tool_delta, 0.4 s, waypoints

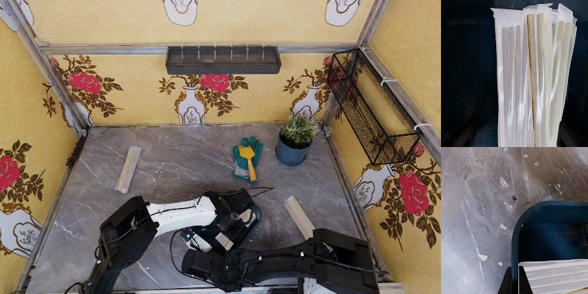R -57 825 256, -36 75 55, 69 -18 70, 5. L 36 864 342, 17 97 16, 76 -2 -65, 80. Camera 882, 0 77 64, 100 0 0

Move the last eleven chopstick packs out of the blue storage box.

R498499501501498498495 L490488516504499501487
